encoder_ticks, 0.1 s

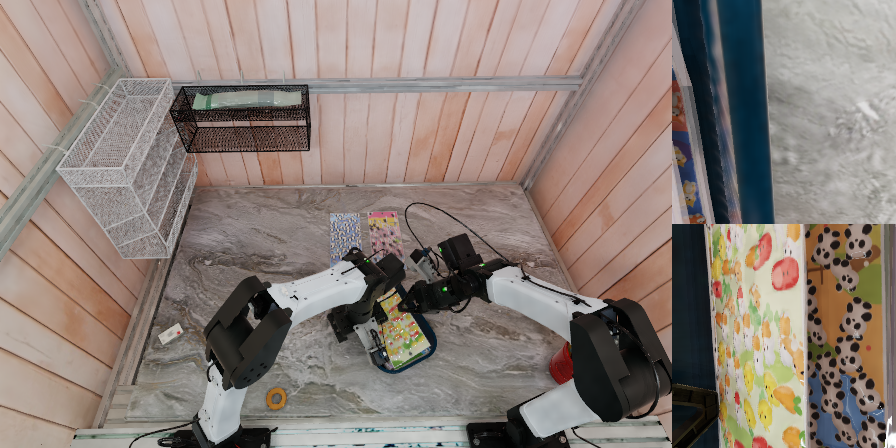R joints 20 89 51 -30 -39 13, 267 -97 95, 6 69 -72, 27 -71 -65, 15. L joints -52 113 86 -63 0 104, 227 18 64, -1 2 -100, -41 91 3, 74. Camera -108 68 874, 63 -1 -78, -2 -100 -1
2272,3060,2624,1710,1608,2196,15,1458,3337,3024,1327,2044,3233,74

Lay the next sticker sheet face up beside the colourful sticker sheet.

2226,3083,2608,1729,1436,2176,0,1458,3337,3023,1327,2044,3233,75
